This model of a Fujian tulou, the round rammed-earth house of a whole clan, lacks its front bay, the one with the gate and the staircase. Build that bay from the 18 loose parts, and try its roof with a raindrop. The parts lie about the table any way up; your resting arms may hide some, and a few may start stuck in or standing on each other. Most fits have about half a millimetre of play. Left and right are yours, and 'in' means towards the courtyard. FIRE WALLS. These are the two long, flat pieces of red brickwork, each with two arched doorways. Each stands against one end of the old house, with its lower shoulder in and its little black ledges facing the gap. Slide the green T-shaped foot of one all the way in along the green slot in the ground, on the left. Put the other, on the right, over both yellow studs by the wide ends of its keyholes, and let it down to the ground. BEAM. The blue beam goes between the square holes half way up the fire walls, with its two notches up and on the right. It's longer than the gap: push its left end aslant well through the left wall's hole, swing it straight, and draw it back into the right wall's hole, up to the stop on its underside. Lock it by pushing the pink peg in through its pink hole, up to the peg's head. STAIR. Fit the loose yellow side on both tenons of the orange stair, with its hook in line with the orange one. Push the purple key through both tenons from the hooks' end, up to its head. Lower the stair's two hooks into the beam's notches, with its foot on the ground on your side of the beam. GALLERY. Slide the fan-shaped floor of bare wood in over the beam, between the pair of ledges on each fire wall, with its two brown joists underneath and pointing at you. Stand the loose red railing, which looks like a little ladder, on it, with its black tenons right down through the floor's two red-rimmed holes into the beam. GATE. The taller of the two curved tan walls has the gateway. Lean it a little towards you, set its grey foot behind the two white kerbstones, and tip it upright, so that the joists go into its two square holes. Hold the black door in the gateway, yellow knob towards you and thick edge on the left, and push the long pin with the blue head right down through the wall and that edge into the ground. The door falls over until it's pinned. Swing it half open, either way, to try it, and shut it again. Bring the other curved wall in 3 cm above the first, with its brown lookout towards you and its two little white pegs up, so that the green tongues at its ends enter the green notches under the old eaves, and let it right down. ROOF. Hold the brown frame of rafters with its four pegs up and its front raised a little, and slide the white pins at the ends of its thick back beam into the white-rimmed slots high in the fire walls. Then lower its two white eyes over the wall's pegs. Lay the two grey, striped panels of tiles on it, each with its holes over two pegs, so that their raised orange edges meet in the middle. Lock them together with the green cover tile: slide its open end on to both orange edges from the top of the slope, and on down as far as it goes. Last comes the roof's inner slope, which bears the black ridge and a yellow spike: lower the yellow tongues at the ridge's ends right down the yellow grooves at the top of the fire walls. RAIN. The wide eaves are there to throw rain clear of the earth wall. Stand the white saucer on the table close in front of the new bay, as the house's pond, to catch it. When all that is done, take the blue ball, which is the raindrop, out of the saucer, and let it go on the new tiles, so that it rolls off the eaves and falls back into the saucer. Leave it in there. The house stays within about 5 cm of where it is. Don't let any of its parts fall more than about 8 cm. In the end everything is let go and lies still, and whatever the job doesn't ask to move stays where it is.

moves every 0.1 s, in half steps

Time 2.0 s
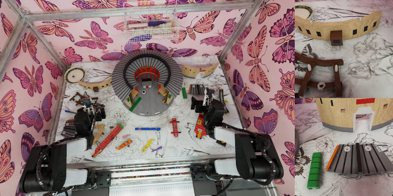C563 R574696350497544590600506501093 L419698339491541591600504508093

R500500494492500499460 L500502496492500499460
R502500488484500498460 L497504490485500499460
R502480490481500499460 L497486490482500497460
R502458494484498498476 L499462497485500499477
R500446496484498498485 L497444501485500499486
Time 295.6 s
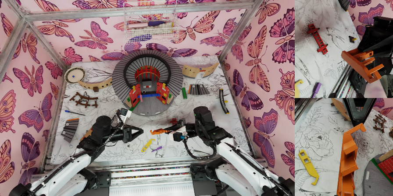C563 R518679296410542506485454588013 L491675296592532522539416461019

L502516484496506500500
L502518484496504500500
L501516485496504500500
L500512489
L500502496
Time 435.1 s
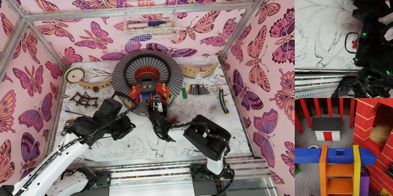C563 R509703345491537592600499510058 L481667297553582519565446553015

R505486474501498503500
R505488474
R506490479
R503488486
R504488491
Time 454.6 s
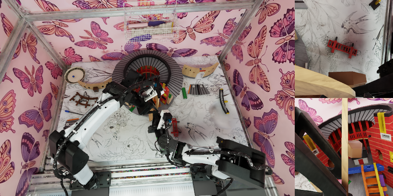C563 R506671319476508597593532520005 L507665319570571495528465411034

L499504504
L499504504
L499504504
L499504504
L490498505
L482494504500498504500
L474484505
L470476506
L463464507
L458454510
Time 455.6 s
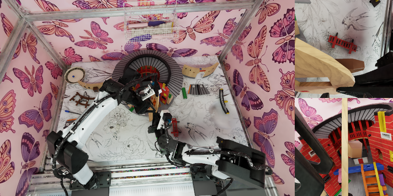C563 R505672319476509597593531520005 L503662320568573494530465411033

R502496501 L467464507
R502496501 L480476503
R502496501 L490492498
R500496500 L496494500
L497494503
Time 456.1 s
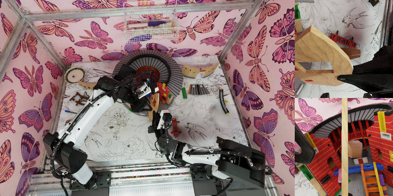C563 R505672319476509597593531520005 L500659320568573494530465411033

R501496498 L496492505
R500496500 L498492506
L498492506
L498494506
R500496500
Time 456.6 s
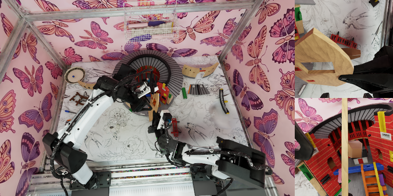C563 R505672319476509597593531520005 L500659320568573495529466411033

hold
hold
hold
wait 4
R500500506500504513496
R498500512496510526496
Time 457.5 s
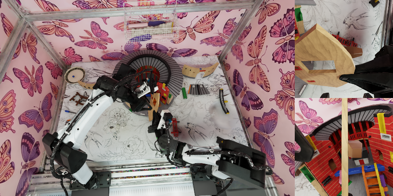C563 R506671320476507597592535520005 L500658320568573495529466411033

R494504517497514537496
R487512523495518543496
R484512526495520547496
R483510528496522552496
R486514527497522554496
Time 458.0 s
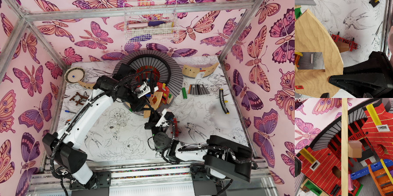C563 R503673323484505599581558510005 L500658320568573495529466411033

R488518527497522552496
R490524526497522552496
R490526526500522551496
R491528524500522551496
R492532522500522551496
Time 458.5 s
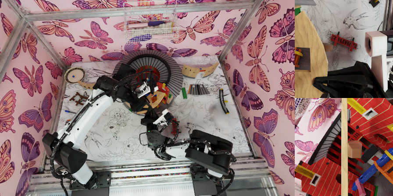C563 R501677328495503600558581501005 L500658320568573495529466411033

R494534521503520550496
R495538519503520550496
R496544518502518546496
R496542516503518544496
R496542516504516540496
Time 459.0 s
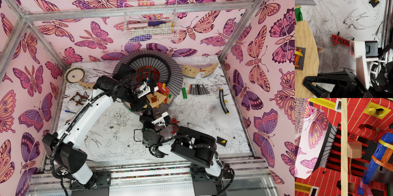C563 R499682331505500600531595498005 L500658320568573495529466411033

R499544515503516537496
R500546513503514533496
R500542511502514529496
R500536506501510520496
R500536506500508513496
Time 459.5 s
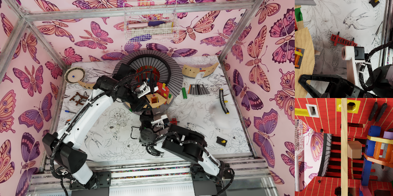C563 R499687333512499599509600499005 L500658320568573495529466411033

R500534506499506508496
R498538506500506506496
R498536506497506503496
R497538503497506503496
R498538506499506504496
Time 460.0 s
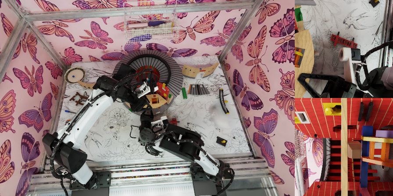C563 R499689334516499599499600501005 L500658320568573495529466411033

R496540505497506501496
R499538504497504497496
R499530502496502494496
R497524501496502492496
R497524501496500492496
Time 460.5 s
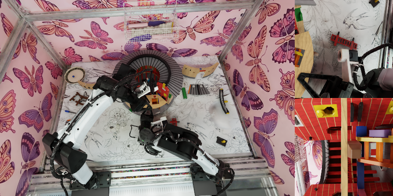C563 R500691335518499598496600501005 L500658320568573495529466411033

R497524501495500490496
R497522501495500490496
R497516501496500492496
R497510501
R500506500
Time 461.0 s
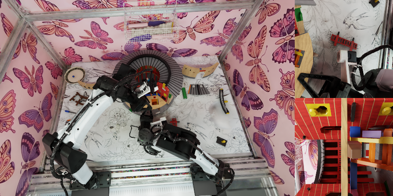C563 R499694335518500598499600500005 L500658320568573495529466411033

hold
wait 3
R500500500
R501502503
R499506508
R500510513
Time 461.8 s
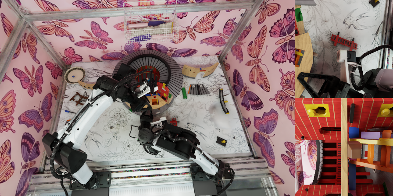C563 R500694335519501598500600499005 L500658320569573495529466411033

R498510512
R496508509
R493502506
R493502506
R493502506
